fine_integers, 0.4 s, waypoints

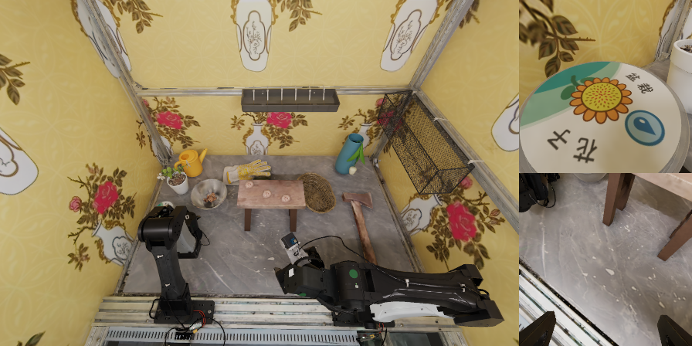R 109 -48 214, 55 40 -73, 57 -82 -3, 88. L 354 446 39, 59 78 -20, 80 -60 0, 72. Camera -95 25 890, 63 3 -77, 1 -100 -2
10915,-4842,21358,-26006,-7887,-10043,8795,35435,44559,3933,-18534,-9229,-15170,7153

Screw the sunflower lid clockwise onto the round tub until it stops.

10908,-4820,21333,-26009,-7885,-10031,8840,34979,45056,3240,-18388,-9258,-14820,8840
